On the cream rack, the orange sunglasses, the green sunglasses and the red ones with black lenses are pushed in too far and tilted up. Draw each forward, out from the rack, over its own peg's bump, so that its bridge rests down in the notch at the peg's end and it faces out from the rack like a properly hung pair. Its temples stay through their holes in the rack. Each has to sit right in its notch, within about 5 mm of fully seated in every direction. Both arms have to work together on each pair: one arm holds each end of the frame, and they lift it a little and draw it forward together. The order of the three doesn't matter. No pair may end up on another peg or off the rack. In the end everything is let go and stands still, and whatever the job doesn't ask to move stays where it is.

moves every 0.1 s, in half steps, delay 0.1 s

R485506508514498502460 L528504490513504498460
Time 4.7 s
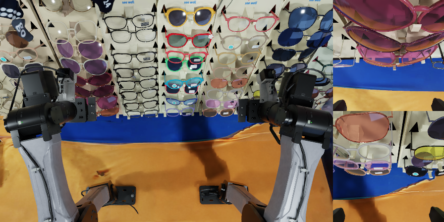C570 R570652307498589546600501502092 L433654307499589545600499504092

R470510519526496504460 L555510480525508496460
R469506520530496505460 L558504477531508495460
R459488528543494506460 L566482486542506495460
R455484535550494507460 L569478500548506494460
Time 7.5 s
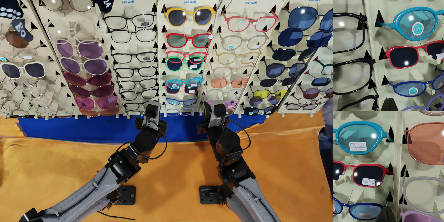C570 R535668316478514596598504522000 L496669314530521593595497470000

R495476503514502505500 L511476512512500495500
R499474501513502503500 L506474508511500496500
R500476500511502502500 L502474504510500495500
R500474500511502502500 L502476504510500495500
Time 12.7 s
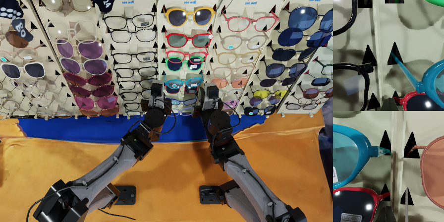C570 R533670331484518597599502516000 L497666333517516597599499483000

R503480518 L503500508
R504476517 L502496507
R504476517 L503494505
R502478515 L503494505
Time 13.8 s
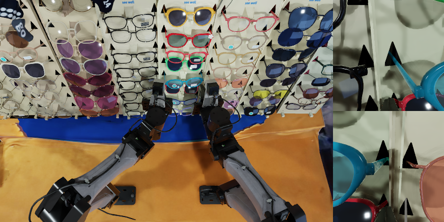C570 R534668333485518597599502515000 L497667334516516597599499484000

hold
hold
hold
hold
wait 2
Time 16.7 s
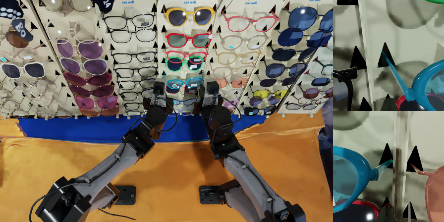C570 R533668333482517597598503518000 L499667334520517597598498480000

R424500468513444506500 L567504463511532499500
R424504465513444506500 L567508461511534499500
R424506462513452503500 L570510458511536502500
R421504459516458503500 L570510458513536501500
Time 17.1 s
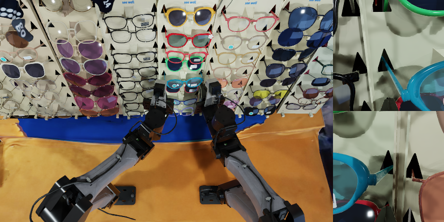C570 R533666334476512596597503524000 L499665333519510598598500481000

R422504458517460502500 L571512456514536502500
R422506458517460499500 L572514455514538502500
R422510458514460499500 L572518455510538504500
R422516458510460498500 L574524456506540505500
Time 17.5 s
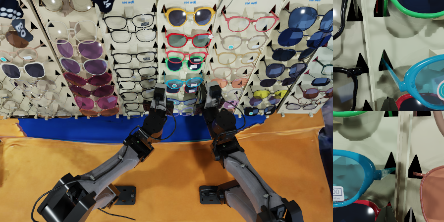C570 R532665333474504597597502526000 L499664332519503598598502481000

R422518458507460498500 L575526457503540505500
R423520461504460498500 L577528459500540506500
R423518461503460497500 L576528460498540506500
R423518461500460497500 L576526460498540506500
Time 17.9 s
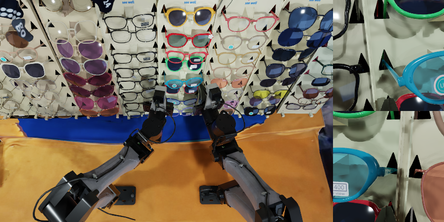C570 R532665333474501597597501526000 L499664332518499598598503482000

R423520461500460497500 L576528460498542506500
R423522461498460496500 L576530460495542506500
R423522461498462496500 L577532461495542506500
R424524462497462497500 L577532461493542507500
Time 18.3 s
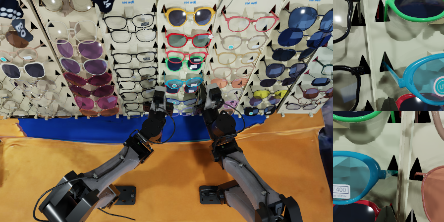C570 R532665333474499597597501526000 L498663332518498598598503482000

R424524462497462497500 L577532461493542507500
R425524461497460497500 L578532460493542507500
R425524461497460497500 L578532460493542507500
R425522458503460497500 L578530457498542509500
R428518455510462495500 L578528454502542510500
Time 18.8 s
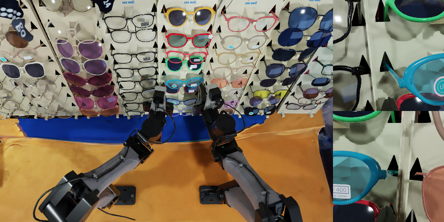C570 R532665333474499597597501526000 L498663332518498598598503482000

R423518451511458496500 L578528451505542510500
R418516448512454495500 L578528451506542508500
R419512447512454495500 L578524451507542507500
R420510448512454495500 L578524451509542508500
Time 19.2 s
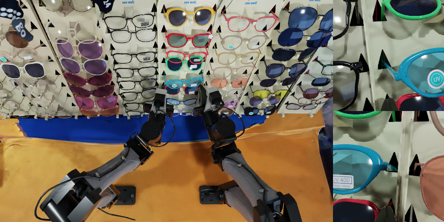C570 R532665331474495596597500526000 L499664330519494598598505481000

R422510447512454495500 L576522450509540508500
R420510448512456495500 L576524450509540511500
R428512449512460495500 L575526452508540512500
R433514452512464495500 L574528450508540512500
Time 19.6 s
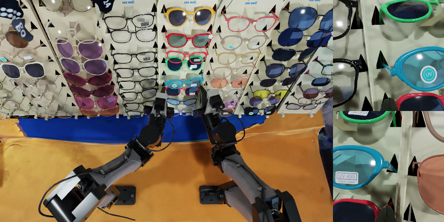C570 R533665330474489596597498526000 L499663329519488597598506481000

R433516452512464495500 L574530450508540512500
R433516452511464494500 L572530449508538512500
R432518453508464494500 L572534452504538514500
R432522453505464494500 L572538455501538517500
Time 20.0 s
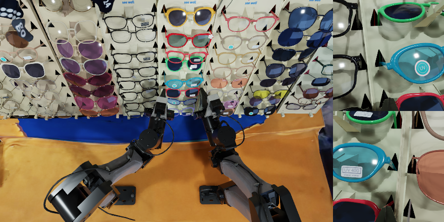C570 R533665328474484595597497526000 L499664327520483597598507481000

R432526456502464491500 L573544457498538517500
R434530457499464492500 L574550459496538520500
R432530459499464492500 L574550459494540519500
R433530462497464492500 L573548460493540520500
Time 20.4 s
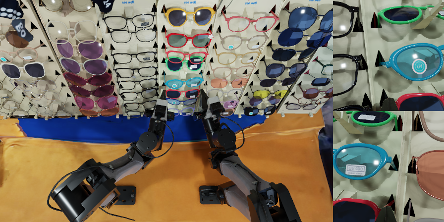C570 R533665327474482595597496526000 L499664326519480596598508482000

R431528463497464492500 L574548462491540519500
R431528463497466492500 L574548462491540519500
R433528464497466492500 L574548462491540519500
R433528464497466492500 L574548462491540519500
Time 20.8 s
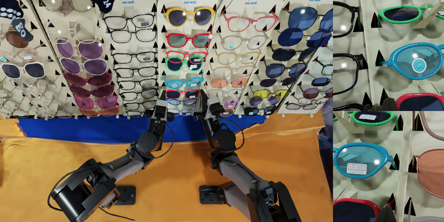C570 R533665327474481595597496526000 L499664326519480596598508482000

R434528463495464490500 L576548463491540519500
R434528463495464490500 L576548463491540519500
R434528463495464490500 L576548463491540519500
R434530463495464490500 L574550462490540520500
R434530463495464490500 L573554460490540520500
R462524474497480495500 L546544472491526516500
R491516484498494496500 L520534483492512512500
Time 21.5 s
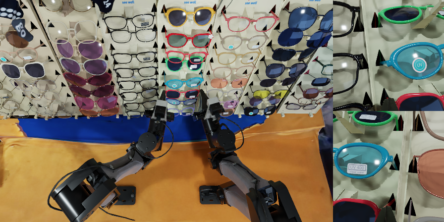C570 R533665327474481595597496525000 L499664326519480596598508482000

R505516488497504497500 L506534487492504509500
R519518490496512499500 L492534491491496508500
R520508462501510501500 L493524462493504505500
R517500432507504504500 L495514434496512502500
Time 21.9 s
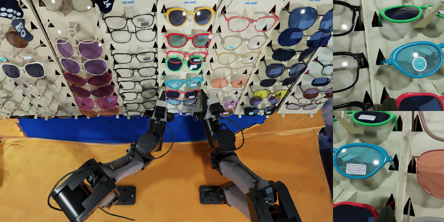C570 R533665327475481595597496524000 L499665325518480596598508483000

R512498433507500504500 L497508434499514501500
R507472450500500506500 L504466445493518499500
R504454469489502506500 L510444461486522501500
R502458480475502504500 L508446473476520506500
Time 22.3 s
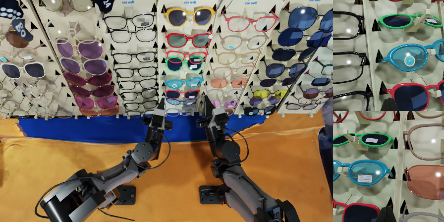C570 R535659318476473593597497524000 L498661318522479595597506478000

R500472497463504499500 L513464488469518510500
R498514514447506493500 L518506500457516521500
R494540519439506491500 L519530506451514528500
R497544521434508487500 L513528509448512529500
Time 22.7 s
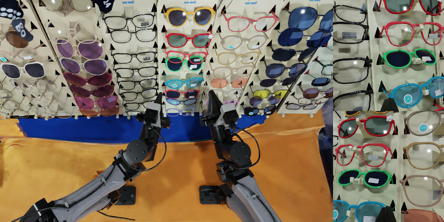C570 R536642316478475594597501523000 L497645316525484595597501475000

R500532518435508485500 L509518511448508529500
R501526520434510484500 L506516511446508527500
R500532521431510481500 L506520511444506527500
R499538537446514489500 L506526527455502511500
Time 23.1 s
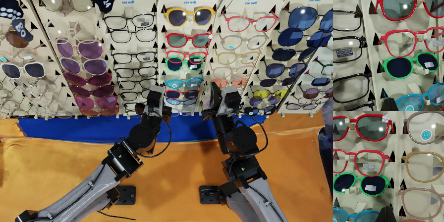C570 R535634319481495598598501519000 L498636319525501597597505475000

R501538547463516497500 L504532541469500496500
R505546531476514500500 L503544527477500493500
R505532510485510502500 L506538511483504495500
R508514494492506503500 L511522494488508495500
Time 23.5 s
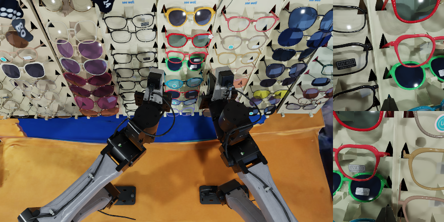C570 R534637327486513598599500514000 L497637326521512597598502478000

R507508493495504503500 L511514491491508498500
R504510493496504502500 L508514491491508498500
R504510493496504502500 L508514491491508498500
R504510493496504502500 L508514491491508498500
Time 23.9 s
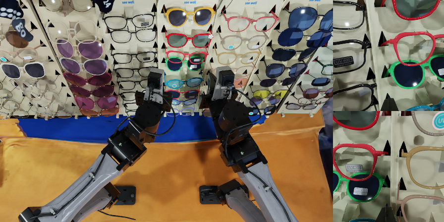C570 R535637327487513598599501513000 L497637326522513597598501478000

R504510493496504502500 L508514491493506499500
R502510491496502502500 L507514493493506499500
R502510491 L507514493493506499500
R502510491496502502500 L507514493493506499500
R502510491496502502500 L507514493493506499500
R502510491496502502500 L507514493493506499500
R502510491496502502500 L507514493493506499500
R502510491496502502500 L504510493494504500500
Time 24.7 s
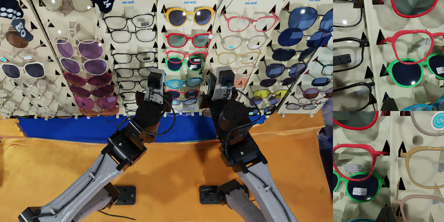C570 R535637327487513598599501513000 L498638326523514596597500477000

R502510491 L502506494
R501510493 L501502496
R501508496 L501500496
R501510499 L501498496
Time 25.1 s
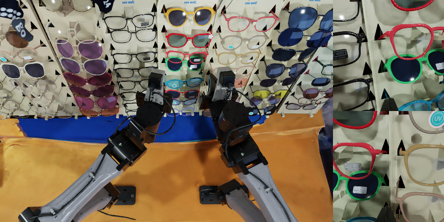C570 R535637327488514598599502512000 L498639326524516596597500476000

R501510499 L501498496
R501510499 L501498496
R501510499 L501498496
R500508500 L501498496
R500508500 L501498496
R500508500 L501496496
R500504524499504499500 L499492526501496499500
R500500545500506500500 L497490548503492497500
R499494561500508500500 L497490564503488497500
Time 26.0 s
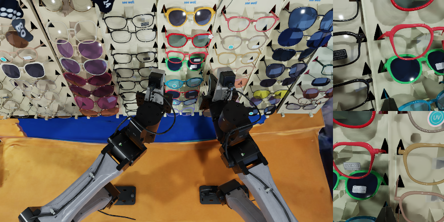C570 R535638327489515598599502511000 L498639327523516596597500476000

R500486548503506503500 L500498548503492497500
R504476541507506504500 L501492541504494496500
R507474538509506505500 L499484537508494494500
R504478544507506504500 L500482540508492494500
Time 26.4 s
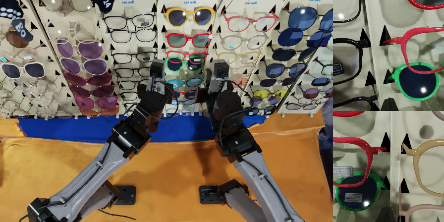C570 R534640333490519598600501510000 L497640334519519596598501481000

R505486542506506502500 L501488538507494495500
R505484537506504502500 L502490534507494495500
R506482532509504502500 L499486531507494495500
R502484528509502502500 L500488524507496495500
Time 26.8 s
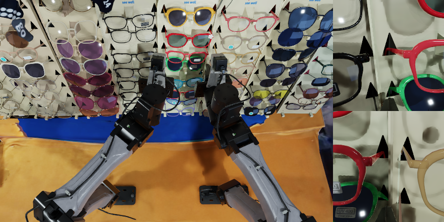C570 R534641338492520598600501508000 L497641338516519597599501483000

R497490524506502502500 L501492520505496497500
R497494521504502501500 L503498518
R498490520 L502496515
R501486517506502502500 L501494514505498497500
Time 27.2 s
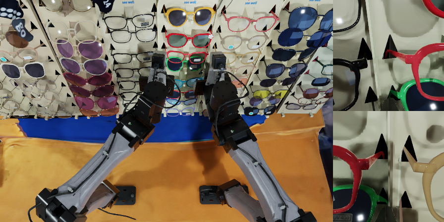C570 R534642339492521597600500508000 L498641340516519597599501484000

R502482515506502502500 L499490513505498497500
R501482514506502502500 L499490513505498497500
R501484514506500502500 L501490511505498497500
R501488514 L501492511505498497500
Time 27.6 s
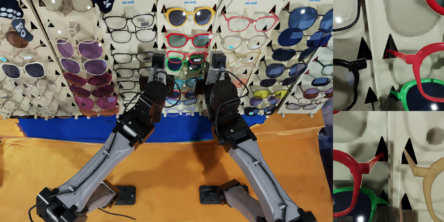C570 R533642340492520598600501508000 L497641340515519597599501484000

R501490514 L501492511505498497500
R499490513 L501492511505498497500
R499490513 L501492511505498497500
R501490511 L501492511505498497500
R501488511506500502500 L499492510505498497500
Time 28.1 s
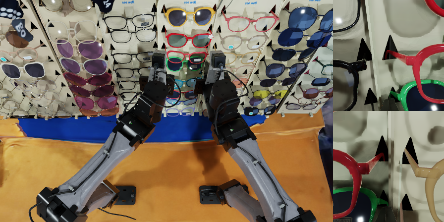C570 R533642340492521598600501508000 L498641340515519597599501484000

R501486511506500502500 L499492507
R499486510506500502500 L500492503
R499488510 L499496501
R501488508
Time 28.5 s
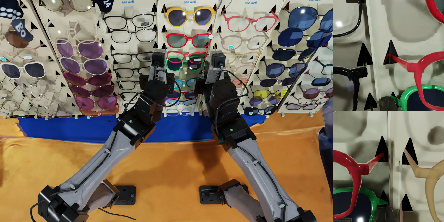C570 R533642340492521598600501508000 L498640341515517597599500485000

R501488508
R501488508
R501488508
R501488508
R501490508
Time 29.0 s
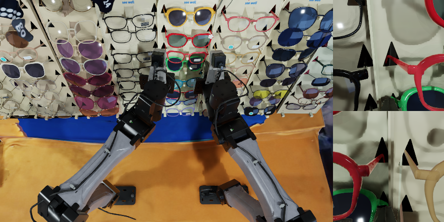C570 R533642340493520598600501507000 L498640341515517597599500485000

R499492507
R499494504
R499494501
hold
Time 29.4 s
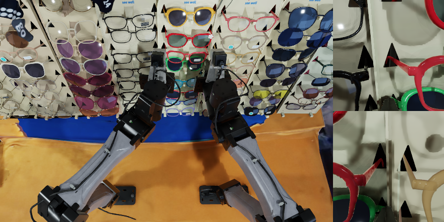C570 R534641341493518598600501507000 L498640341515516598599499485000

hold
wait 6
R481502497499488501500 L515504498497510500500
R461504495499478501500 L529506494496518499500
R463504494499478501500 L528506495496518499500
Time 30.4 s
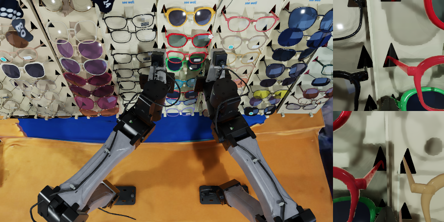C570 R533640341492518598600502508000 L498640341516516597599499484000

R457502491499476501500 L534506492497518497500
R451502492499474504500 L543508487497522497500
R446502489499472504500 L550508486497524497500
R443502489499472504500 L550508486497524497500
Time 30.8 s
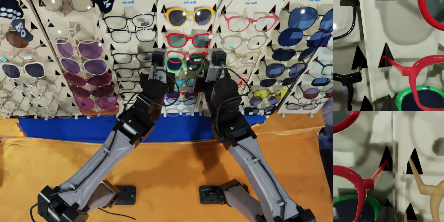C570 R532640342488518598599503511000 L499640342519517597598499481000

R437502487499470504500 L557508484497526497500
R433502486499466504500 L561510482497530497500
R427502483499464504500 L567510479497532497500
R421502481499462504500 L572510479496534496500
R417502479499458504500 L578510475496538496500
R417502479499458504500 L578510475496538496500
R417502479499458504500 L578510475496538496500
R417502479499458504500 L578510475496538496500
R417502479499458504500 L578510475496538496500
R417502479499458504500 L578510475496538496500
R417502479499458504500 L578510475496538496500
R417502479499458504500 L578510475496536496500
R417502479499458504500 L578510475496538496500
R417502479499458504500 L578510475496538496500
R422496476503458505500 L575498470503536497500
R425494473509456505500 L572488465508534497500
R427490470512456505500 L571482462511534496500
R426488469514454505500 L570478463514534496500
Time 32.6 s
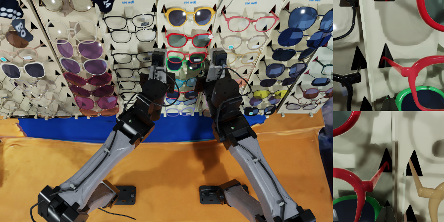C570 R532640342487517598599503512000 L499640342519515597598498481000

R426486469516452503500 L570474460515532498500
R426484466520452502500 L568472459518532497500
R426484463523452501500 L568470456523532499500
R427494462521454500500 L568480456520532499500
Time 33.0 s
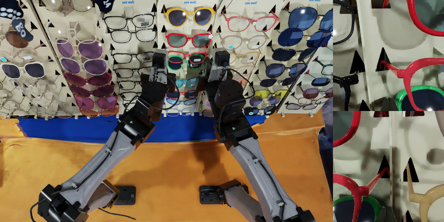C570 R533638342484511598599504515000 L500639342520510598598499480000

R427500462518456500500 L568488456517532502500
R428504463515456498500 L567490458514532502500
R428502463511458496500 L566490459510534501500
R428498463508458497500 L567486461507534501500
